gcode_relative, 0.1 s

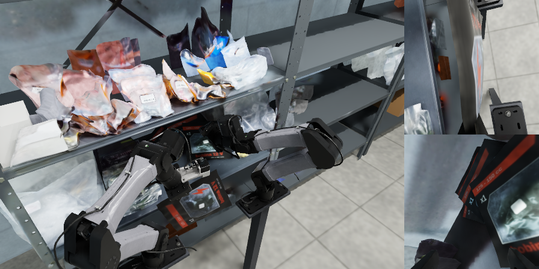R 295 -167 143, 93 2 -38, -32 -48 -82, 72. L 59 76 166, 2 -43 -90, -98 18 -11, 3. Camera -467 357 856, 66 -43 -61, -55 -84 0

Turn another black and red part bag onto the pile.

T1 G91 G1 X-0.5 Y7.6 Z-7.6 A6.5 B-1.9 C-4.4 S72.0
T2 G91 G1 X-0.1 Y-0.1 Z0.4 A0.0 B0.0 C0.0 S0.0
